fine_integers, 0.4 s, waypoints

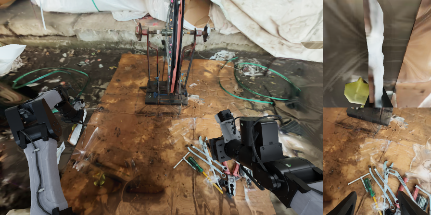R 265 -189 247, 63 17 -76, 27 -96 0, 65. L 475 478 19, 5 -4 -100, 2 -100 4, 8. Camera 52 5 711, 61 0 -79, 1 -100 0
26533,-18896,24704,-28340,-3911,-10590,6489,47506,47849,1883,31005,305,838,778

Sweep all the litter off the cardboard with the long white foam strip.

26547,-18894,24731,-28345,-3911,-10577,6527,45802,49769,1598,31269,-11,-280,230
